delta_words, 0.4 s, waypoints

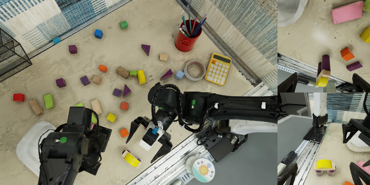R 7 580 -24, -58 29 -77, -79 3 61, 92. L -124 642 -27, 20 98 -8, 30 1 95, 91. Camera 762, 0 96 26, 100 0 0

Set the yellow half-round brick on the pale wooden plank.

R up 2 tipleft 1 open 1 L right 0 open 1
